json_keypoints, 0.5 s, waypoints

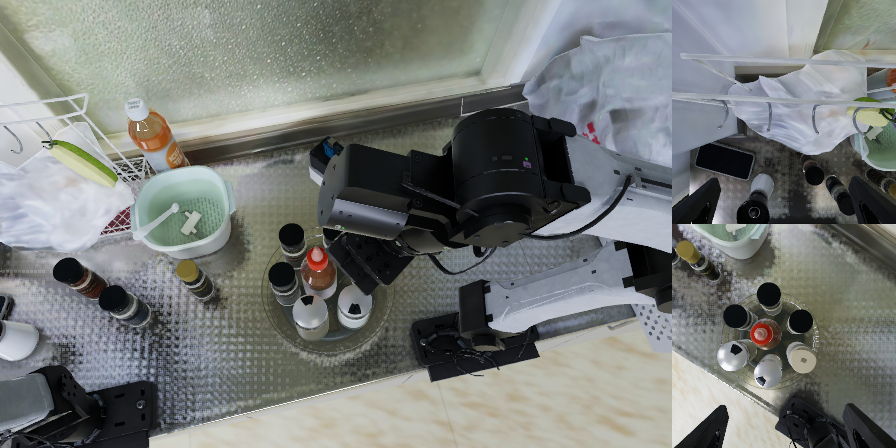R 97 -137 259, 35 23 -91, 57 -82 1, 84. L 280 361 299, 46 1 -89, 0 -100 -1, 94. Camera -107 -55 742, 43 -9 -90, -21 -98 0
{"right": {"points": [55.3, -164.3, 368.6, 67.3, -94.5, 258.7, 126.3, -179.6, 259.9]}, "left": {"points": [225.0, 359.5, 405.8, 280.0, 303.8, 298.3, 279.6, 418.2, 299.7]}}

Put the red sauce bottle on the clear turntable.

{"done": true}
